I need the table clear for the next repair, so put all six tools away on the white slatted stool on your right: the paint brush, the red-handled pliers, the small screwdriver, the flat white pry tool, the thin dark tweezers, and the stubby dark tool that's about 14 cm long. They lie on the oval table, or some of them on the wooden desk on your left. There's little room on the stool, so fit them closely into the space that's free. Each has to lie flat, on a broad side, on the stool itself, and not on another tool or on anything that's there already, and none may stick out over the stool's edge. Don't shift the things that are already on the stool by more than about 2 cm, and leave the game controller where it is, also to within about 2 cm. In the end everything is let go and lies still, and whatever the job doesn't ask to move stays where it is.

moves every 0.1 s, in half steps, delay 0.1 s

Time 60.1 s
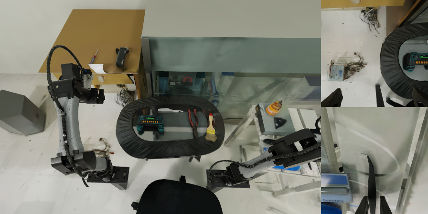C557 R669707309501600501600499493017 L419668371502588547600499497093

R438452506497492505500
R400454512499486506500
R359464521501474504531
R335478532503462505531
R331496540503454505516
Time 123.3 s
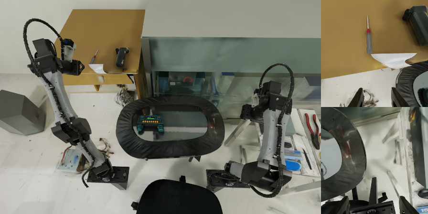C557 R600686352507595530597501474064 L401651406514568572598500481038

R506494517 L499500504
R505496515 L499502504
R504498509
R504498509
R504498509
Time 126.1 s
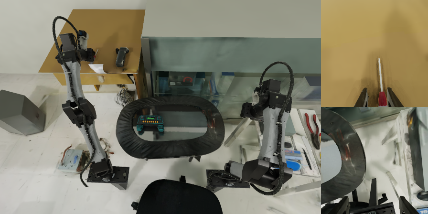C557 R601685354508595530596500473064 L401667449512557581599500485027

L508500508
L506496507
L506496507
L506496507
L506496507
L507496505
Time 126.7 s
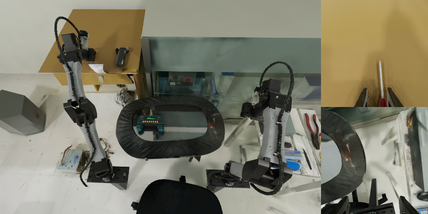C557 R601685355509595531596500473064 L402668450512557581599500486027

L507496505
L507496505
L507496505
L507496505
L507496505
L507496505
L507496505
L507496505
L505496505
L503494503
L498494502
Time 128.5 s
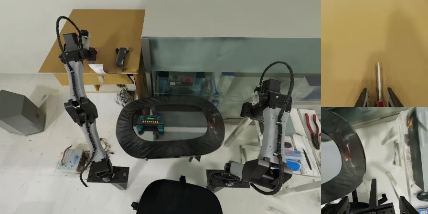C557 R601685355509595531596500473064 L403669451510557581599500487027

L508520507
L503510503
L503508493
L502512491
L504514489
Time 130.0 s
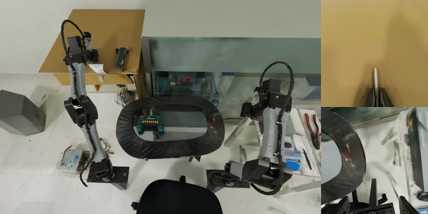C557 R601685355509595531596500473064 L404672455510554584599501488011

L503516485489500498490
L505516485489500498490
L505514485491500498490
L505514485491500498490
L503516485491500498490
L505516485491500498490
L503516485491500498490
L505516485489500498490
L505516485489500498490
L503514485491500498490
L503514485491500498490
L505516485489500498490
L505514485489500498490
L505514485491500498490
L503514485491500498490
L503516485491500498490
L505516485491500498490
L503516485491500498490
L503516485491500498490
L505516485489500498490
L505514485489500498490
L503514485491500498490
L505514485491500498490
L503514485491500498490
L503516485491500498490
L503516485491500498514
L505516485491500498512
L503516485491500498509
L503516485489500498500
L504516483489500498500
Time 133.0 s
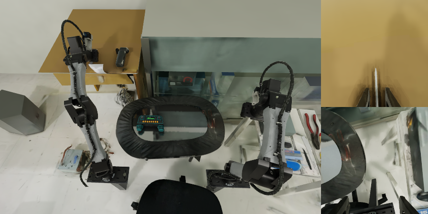C557 R601685355509595531596500473064 L404672455510554584599501488022

L502514483489500498500
L503520485489500498500
L501524487489500498500
L501524487489500498500
L501522487489500498500
L501522487489500498500
L501524487489500498500
L501522487489500498478
L501522487489500498478
L501522487490500500489
L501522487489500498490
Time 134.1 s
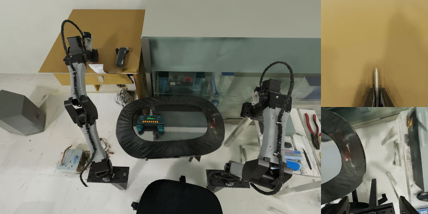C557 R601685355509595531596500473064 L404672455510554584599501488011

L501522487489500498490
L501522487489500498490
L501522487489500498490
L501522487489500498490
L501522487490500500490
L502522489492500500490
L502522489491500498490
L504522489491500498490
L502522489491500498490
L502522489492500500490
L502522489490500500490
L502522489489500498490
L500510492491502498490
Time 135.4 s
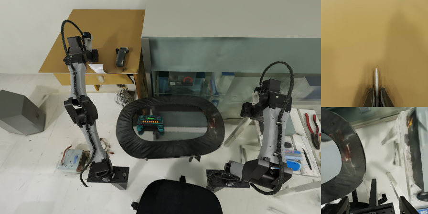C557 R601685355509595531596500473064 L404672454510554584599501488011

L500500492491502498490
L487486495500504500490
L473472498508506500490
L467468497513508501490
L458466495513506501490
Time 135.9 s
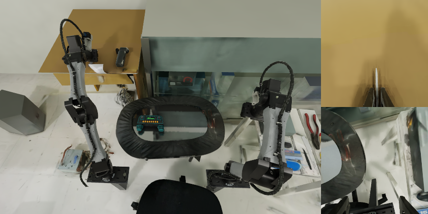C557 R601685355509595531596500473064 L403672453511557582599499487011

L463468498513506503490
L474470502513506503490
L489472506513508503490
L496474509513506503490
L496474509513506503490
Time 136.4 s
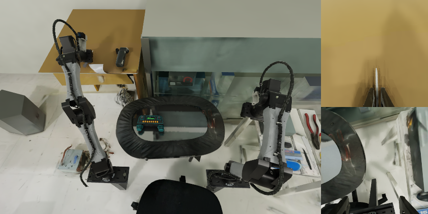C557 R601685355509595531596500473064 L398671451512556582599499486011

L494474510513504503490
L494474510513504503490
L492474510513504503490
L492474510511504504490
L492474510511504504490
L492474508511504504490
L493476506511504504490
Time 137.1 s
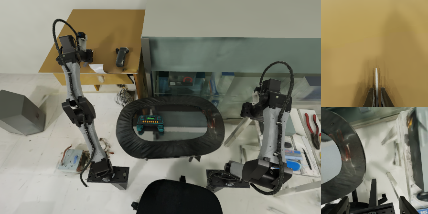C557 R601685355509595531596500473064 L398671451513556582599499485011

L493476506511504504490
L493476506513504503490
L493476506513504503490
L493474506513502503490
L493466504513502503490
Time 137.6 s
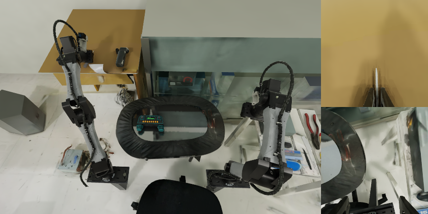C557 R601685355509595531596500473064 L398672452513556582599499485011

L492466502513502503490
L492464502511502504490
L492466502511502504490
L492464502511502504490
L493468504513502503490
L493466506513502503490
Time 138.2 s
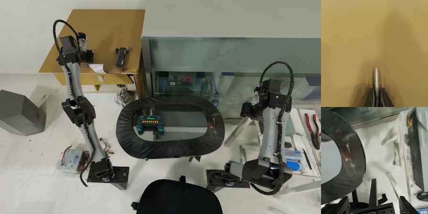C557 R601685355509595531596500473064 L398672452513556582599499485011

L491466506513502503490
L491466506513502503490
L491466506513502503490
L491466506513502503490
L489446505524502505490
L488430501532504507490
L491392486535504509490
L495342470537506510490
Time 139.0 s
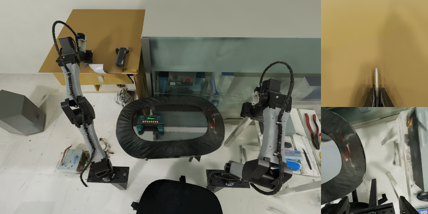C557 R601685355509595531596500473064 L397671452514553584599499485011

L520320434529508510490
L547322397518508506490
L588382370498510500490
L617424361487510497490
L641470370481510498490
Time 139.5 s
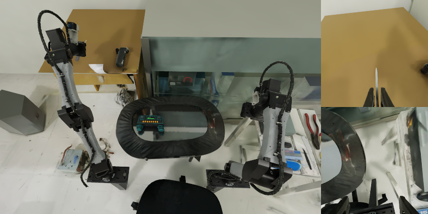C557 R601685355509595531596500473064 L401646439514544589598504482011

L655502388479508498490
L651524403485504497490
L638530412491500498490
L630530420
L628516431508494500490
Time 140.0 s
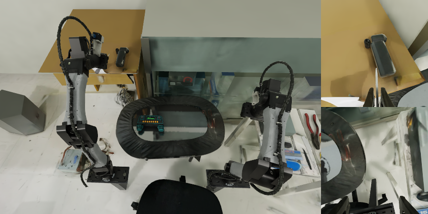C557 R601685355509595531596500473064 L435650416524557579596499471011

L625524446515494501490
L620538461516492498490
L613558473514490497490
L611564482514488497490
L610564486515488495490
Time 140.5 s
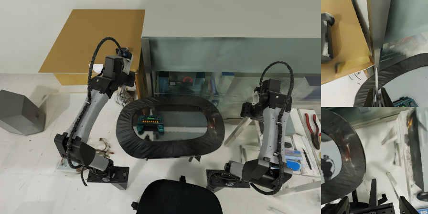C557 R601685355509595531596500473064 L465665402528560575593501464011

L612558486519488492490
L612558488519490492490
L617562491518490490490
L619572492514490491490
L621580490512490491490
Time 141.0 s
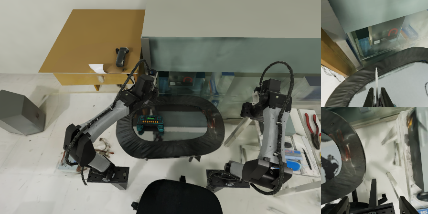C557 R601685355509595531596500473064 L491683395530559575592503461011

L622578487512490491490
L622576485512490489490
L621578483512492489490
L623578483512492489490
L624570485512492487490
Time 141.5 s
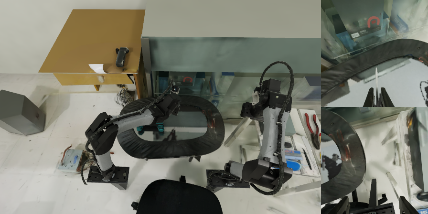C557 R601685355509595531596500473064 L518706389531560574591505458011

L628558488511492485490
L615548491513492483490
L601550492511494485490
L572556494510494488490
L557558498508494490490
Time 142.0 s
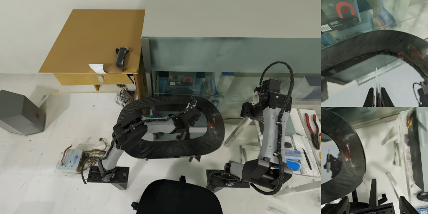C557 R601685355509595531596500473064 L541725384534559574590504456011

L539550502508494490490
L529540504508494490490
L522524505508494490490
L518512506510494490490
L515496505508494490490
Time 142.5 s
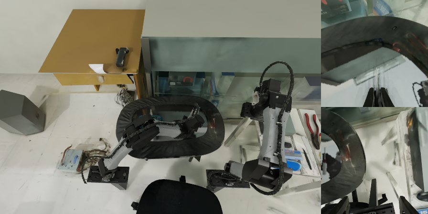C557 R601685355509595531596500473064 L547739383534559574590503456011

L513488503508494492490
L509486502507496492490
L507488503507496494490
L504490501507496494490
L504492501505496497490
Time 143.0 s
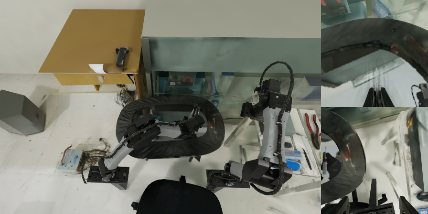C557 R601685355509595531596500473064 L548739383535557574590502456011

L502494500505496497490
L502494500505496497490
L502494500505496497490
L502496500506496499490
L502496500506496499490
L502496500506496499490
L502496500506496499490
L502496500506496499490
L502496500506496499490
L502496500504496499490
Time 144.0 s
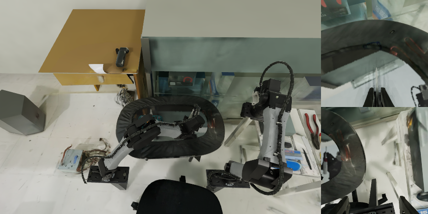C557 R601685355509595531596500473064 L548738384535556575590502457011

hold
hold
hold
hold
hold
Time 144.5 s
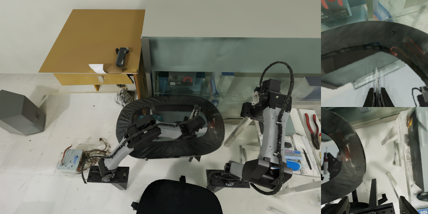C557 R601685355509595531596500473064 L549738383534555576591502458011

hold
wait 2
L498506498
L498510498
L498516498
L498522498
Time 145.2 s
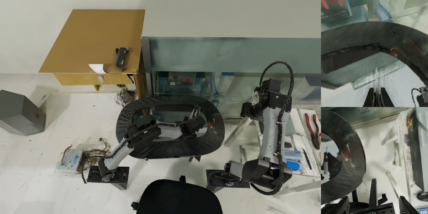C557 R601685355509595531596500473064 L549738384534554577591502458011

L496522499
L496520499
L496518499
L495518497
L493516497
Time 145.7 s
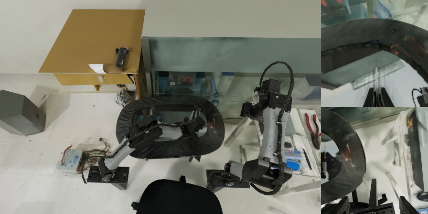C557 R601685355509595531596500473064 L549741384534554577591501458011

L493514497
L493512497
L493512497
L491512496
L491510496
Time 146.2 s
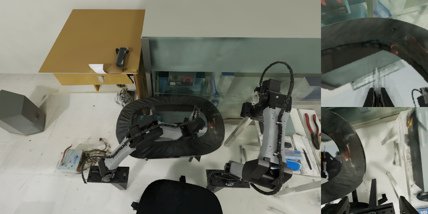C557 R601685355509595531596500473064 L549741384535554577591501458011

L491510496
L493510495
L493510497
L493510497
L493510497
L493508497
L493508497
L493508497
L493508497
L493508497
L493508497
L493508495
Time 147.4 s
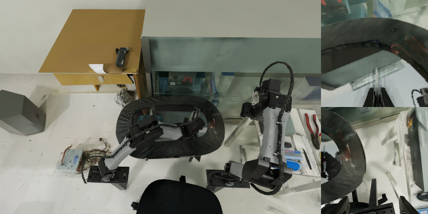C557 R601685355509595531596500473064 L549742384535553577591501458011

L493510495
L493510495
L493510495
L493510495
L493510495
L493510495
L493510495
L493510495
L493510495
L493508495497500505518
L493508495497500505518
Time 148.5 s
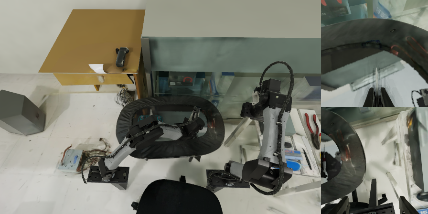C557 R601685355509595531596500473064 L549742384535553577591500458012

L495506497497500503515
L494508499
L494508499
L493508497
L500482502
L505456505
L503438505
L503424505
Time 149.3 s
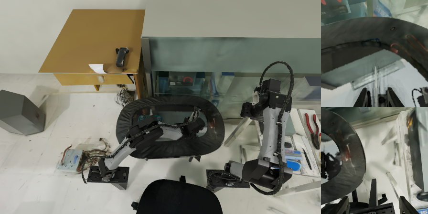C557 R601685355509595531596500473064 L549742383534555577591502458028

L484392512
L470358521504500489500
L438332534505494487538
L411326544505490487538
L393338544502490489519
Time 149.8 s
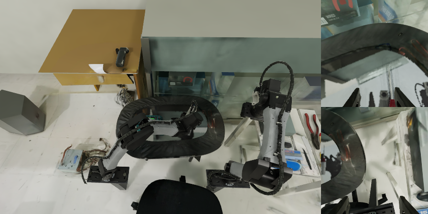C557 R601685355509595531596500473064 L540728384530558576592505460056

L386354540501490494500
L387362535499492496500
L388366531497492497500
L386368531497492497500
L382368530497492497500
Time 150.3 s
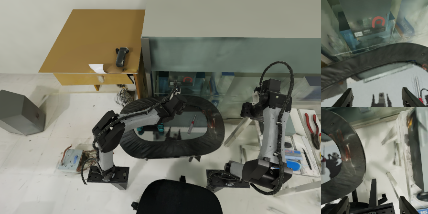C557 R601685355509595531596500473064 L516704392523559577595503470065

L383364534497494497500
L387354537499494496500
L393346542503494493500
L393348542503496493500
L391354545501496496500
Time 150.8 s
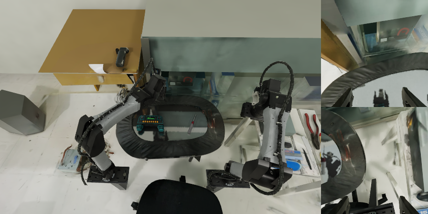C557 R601685355509595531596500473064 L491684401514563576598503480065

L390360547499496496500
L387376556500496498500
L386406566496496499500
L390444576492496502500
L397458582492498502500
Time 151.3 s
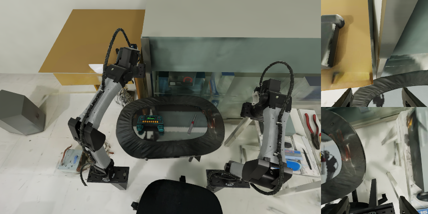C557 R601685355509595531596500473064 L465661414507563577600500491065

L415464580496500501500
L427462580502500498500
L444468570510504498500
L453474564518506496500
L468490548512506497500
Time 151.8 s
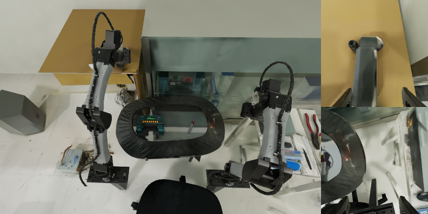C557 R601685355509595531596500473064 L446659432501567574600501498065

L479490546510508498500
L493490541512508497500
L498488527512506497500
L499476515514506497500
L499456513520504498500
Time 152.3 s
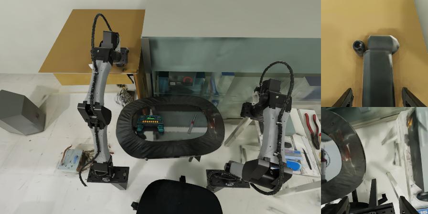C557 R601685355509595531596500473064 L443667437502571570600501496065

L499440513524504497500
L498434511524502497500
L498424509526502496500
L497424507526502496500
L498424509526504496500
L497424507524504497500
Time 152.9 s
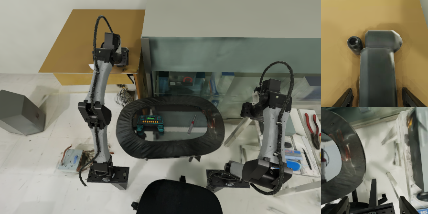C557 R601685355509595531596500473064 L443670438502572569600502496065

L497426507524502497500
L497426507524502497500
L497430505524502497500
L497430505523502495500
L497430505523502495500
